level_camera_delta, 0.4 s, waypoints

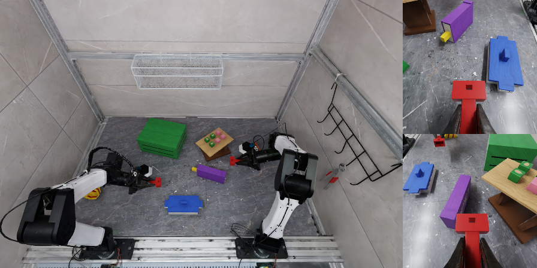R 187 753 476, -86 51 8, 8 -3 100, 16. L -213 786 380, 83 55 12, 15 0 -99, 15. Camera 877, 1 76 65, 100 -1 0

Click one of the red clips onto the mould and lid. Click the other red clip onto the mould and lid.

R462481438497499503493 L495505438500515492493
